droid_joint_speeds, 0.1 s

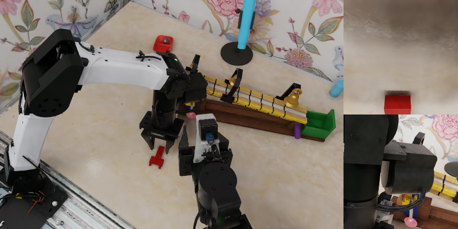R joints 51 75 26 41 12 1, 277 -20 192, 77 62 -13, 63 -78 1, 52. L joints -33 122 90 -72 15 -47, 263 78 30, -33 -9 -94, 26 -97 0, 42. Camera -7 -140 714, 46 30 -83, 54 -84 -1

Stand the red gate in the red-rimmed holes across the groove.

[0.00, 0.00, 0.00, 0.00, 0.00, 0.00, 0.43, -0.02, -0.01, -0.11, 0.09, 0.00, 0.00, 0.55]
